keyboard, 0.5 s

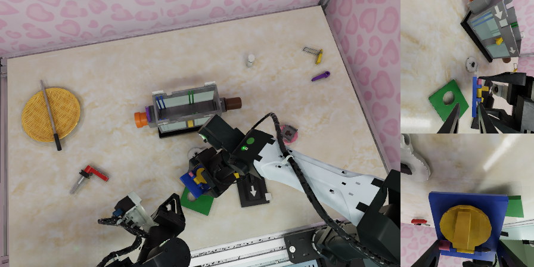R -2 690 66, -53 80 -29, 59 10 -80, 65. L -65 653 16, 19 60 78, 50 -74 45, 22. Camera 767, 0 96 28, 100 0 0

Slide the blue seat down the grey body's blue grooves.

R> f1 x15 L> d12 f9 i2 e1 x1
